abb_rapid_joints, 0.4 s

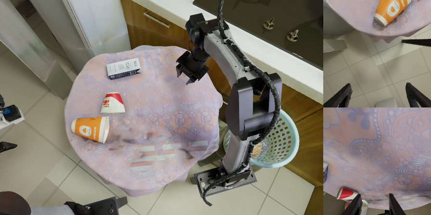R joints 1 113 96 -74 -17 56, 372 -196 112, -2 29 -96, -82 -55 -15, 40. L joints 31 99 101 -91 15 107, 286 370 212, 14 -21 -97, -96 -25 -9, 82. Camera 41 -23 806, 33 -9 -94, -26 -97 0
T_ROB_R: MoveAbsJ [0.9,113.3,95.8,-73.5,-16.8,55.5], vmax, fine, tool0;
T_ROB_R: g_MoveTo 39.9;
T_ROB_L: MoveAbsJ [30.7,99.3,101.1,-91.2,14.9,106.6], vmax, fine, tool0;
T_ROB_L: g_MoveTo 81.6;

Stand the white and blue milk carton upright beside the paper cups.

T_ROB_R: MoveAbsJ [10.3,133.9,126.3,-76.6,-22.3,92.2], vmax, fine, tool0;
T_ROB_R: g_MoveTo 47.1;
T_ROB_L: MoveAbsJ [30.6,99.0,102.5,-92.0,15.1,105.5], vmax, fine, tool0;
T_ROB_L: g_MoveTo 81.3;
